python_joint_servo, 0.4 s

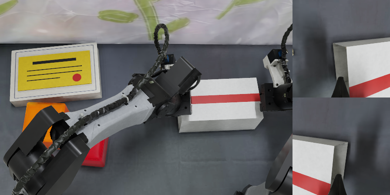R joints -29 91 56 -48 -24 -31, 286 -312 79, 30 30 -91, 9 -95 -29, 0. L joints -49 107 73 -31 -1 -47, 283 -99 75, 28 -31 -91, -8 -95 29, 0. Camera -61 -6 954, 39 -2 -92, -4 -100 0
right.servo_j([-0.515, 1.594, 0.982, -0.834, -0.422, -0.538])
right.gripper.move(0.000)
left.servo_j([-0.862, 1.867, 1.267, -0.543, -0.013, -0.823])
left.gripper.move(0.000)

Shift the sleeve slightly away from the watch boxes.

right.servo_j([-0.510, 1.632, 0.958, -0.814, -0.453, -0.548])
left.servo_j([-0.869, 1.877, 1.228, -0.473, -0.003, -0.820])
